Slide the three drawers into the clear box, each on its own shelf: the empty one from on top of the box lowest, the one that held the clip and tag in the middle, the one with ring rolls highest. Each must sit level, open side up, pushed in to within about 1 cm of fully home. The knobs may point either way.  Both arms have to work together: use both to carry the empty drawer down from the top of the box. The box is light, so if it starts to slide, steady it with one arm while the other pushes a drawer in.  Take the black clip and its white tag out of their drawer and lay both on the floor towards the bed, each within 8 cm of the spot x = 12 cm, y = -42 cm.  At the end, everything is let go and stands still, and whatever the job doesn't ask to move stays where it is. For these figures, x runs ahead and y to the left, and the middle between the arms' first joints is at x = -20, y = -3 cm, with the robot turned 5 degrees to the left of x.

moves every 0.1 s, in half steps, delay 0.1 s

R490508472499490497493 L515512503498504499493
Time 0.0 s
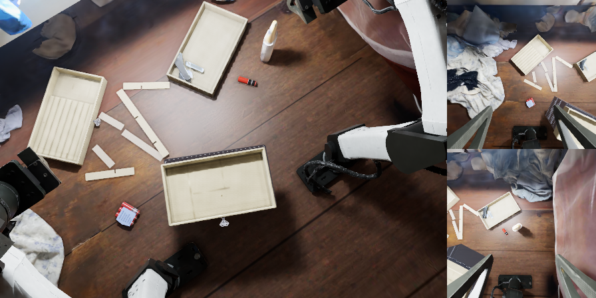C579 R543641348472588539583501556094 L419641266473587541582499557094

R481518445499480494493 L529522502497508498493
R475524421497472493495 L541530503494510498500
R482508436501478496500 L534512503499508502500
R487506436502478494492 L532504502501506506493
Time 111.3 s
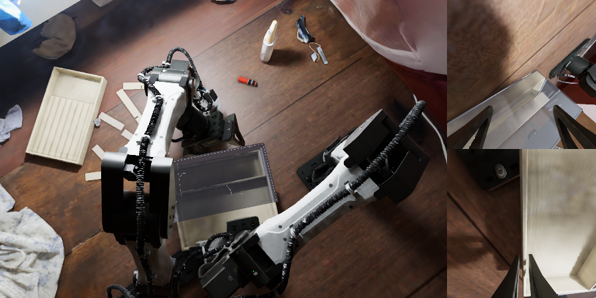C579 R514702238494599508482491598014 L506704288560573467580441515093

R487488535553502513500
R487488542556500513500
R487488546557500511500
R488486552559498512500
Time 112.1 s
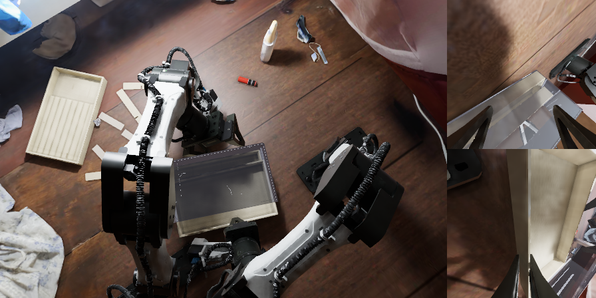C579 R510702247483583553486444582014 L506704288560573467580441515093

R495480533536496507500
R496482528533496505500
R497482527531496504500
R499484521525494502500
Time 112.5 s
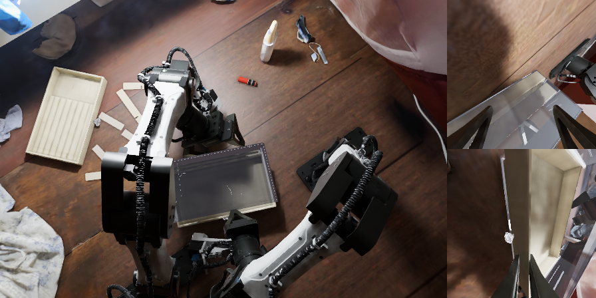C579 R509702251481576562489435575015 L506704288560573467580441515093

R498486518522494500500
R500486519519494500500
R502488516517494499500
R505490515517496497500
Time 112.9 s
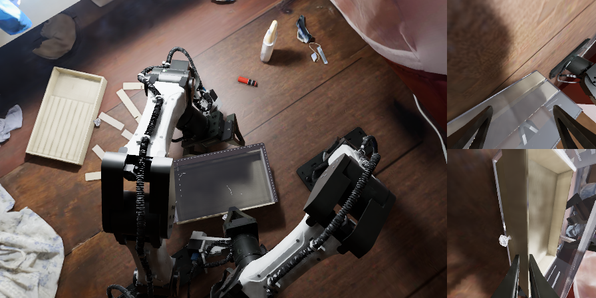C579 R508701252478572566490431572015 L506704288560573467580441515093

R506490513515496495500
R507492514515496495500
R507492514515496495500
R507492514515496495500
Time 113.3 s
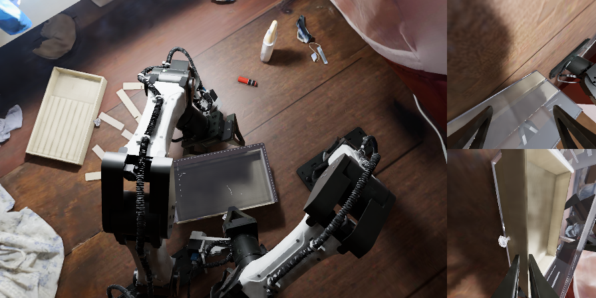C579 R508701253478571567491430571015 L506704288560573467580441515093

R507494512513496494500
R506496509510496495500
R504496505505498496500
R503496502
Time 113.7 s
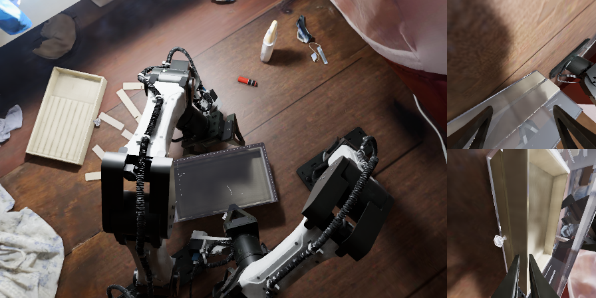C579 R508700254477568570489427568015 L506704288560573467580441515093

hold
hold
hold
R506484483496500499500 L490486515
